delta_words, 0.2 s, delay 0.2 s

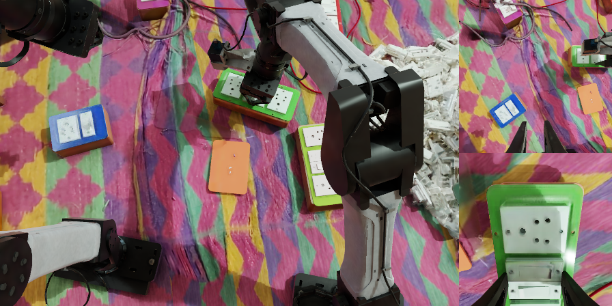R 58 645 368, -14 99 2, 35 3 94, 56. L -199 402 318, 14 90 42, 94 2 -34, 20. Camera 704, 0 94 33, 100 0 0

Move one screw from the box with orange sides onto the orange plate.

R right 91 up 62 near 70 tipaway 1 cw 5 close 7 L right 98 down 81 away 25 tipnear 9 cw 35 tipleft 6 close 1
